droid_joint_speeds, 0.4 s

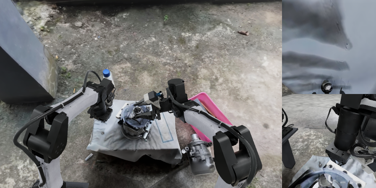R joints 23 112 70 2 -74 -38, 335 12 404, -19 97 -17, 98 19 0, 49. L joints -19 120 85 -62 1 1, 338 191 255, -11 3 -99, -34 -94 1, 23. Camera 37 -3 1085, 49 1 -87, 6 -100 2

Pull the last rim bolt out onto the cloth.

[0.00, 0.00, 0.00, 0.00, 0.00, 0.00, 0.94, -0.01, -0.22, 0.20, -0.23, 0.02, -0.06, 0.75]
